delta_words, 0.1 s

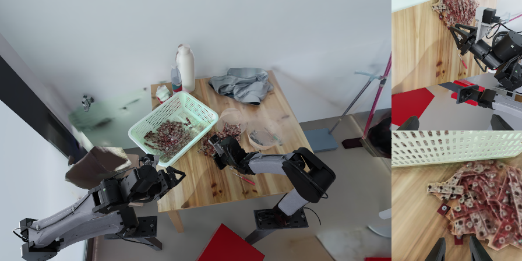R 76 939 479, -45 72 53, 75 -1 66, 29. L -87 761 287, 65 62 43, 61 -77 19, 79. Camera 976, -2 84 55, 100 2 0

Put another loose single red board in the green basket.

R left 6 up 3 away 2 tipaway 3 ccw 1 tipleft 4 open 1 L right 0 tipaway 0 open 1
